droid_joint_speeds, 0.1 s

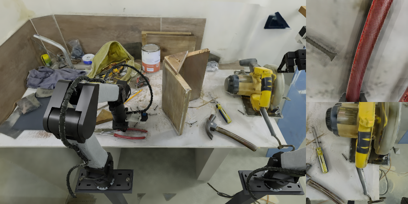R joints -13 77 99 -84 -7 -12, 275 -354 313, 48 1 -88, 1 -100 0, 93. L joints -10 88 44 -46 2 74, 224 263 13, -1 -4 -100, -99 -11 2, 13. Camera -215 119 724, 64 2 -77, 1 -100 -1

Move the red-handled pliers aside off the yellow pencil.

[0.00, 0.00, 0.00, 0.00, 0.00, 0.00, 0.00, 0.00, 0.00, 0.00, 0.00, 0.00, 0.00, 1.00]
